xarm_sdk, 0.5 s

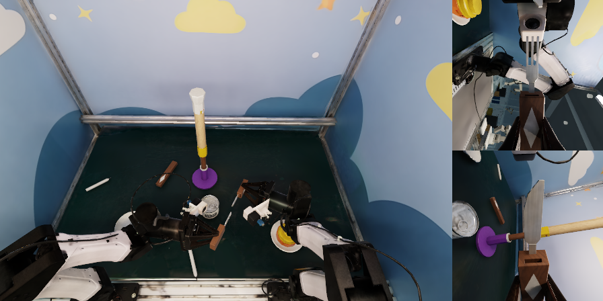R 288 -137 186, 49 87 -11, 23 0 97, 24. L 113 -36 224, -16 -99 2, 21 -1 98, 23. Camera -125 -53 885, 64 -2 -77, -1 -100 2
right.set_servo_cartesian([287.7, -137.1, 185.9, 96.5, -11.5, 149.5])
right.set_gripper_position(203)
left.set_servo_cartesian([113.2, -35.6, 224.3, 88.6, 11.9, -9.6])
left.set_gripper_position(201)

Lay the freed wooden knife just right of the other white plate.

right.set_servo_cartesian([254.1, -172.9, 174.5, 105.6, -23.4, 134.0])
right.set_gripper_position(112)
left.set_servo_cartesian([115.5, 12.9, 193.9, 101.5, 14.5, -6.6])
left.set_gripper_position(111)
